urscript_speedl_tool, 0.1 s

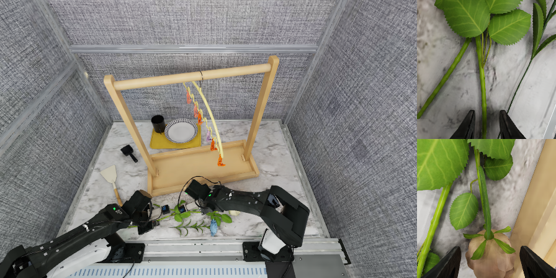R -31 842 331, -19 89 41, -38 -45 81, 70. L -230 862 236, 37 92 16, 32 4 -95, 29. Camera 882, 0 77 63, 100 0 0

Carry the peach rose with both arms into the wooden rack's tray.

speedl(in_tool([0.001, 0.002, 0.031, -0.02, 0.01, 0.01]), a=5) # right
rq_move(62) # right
speedl(in_tool([-0.011, 0.001, 0.026, -0.02, 0.00, -0.05]), a=5) # left
rq_move(176) # left
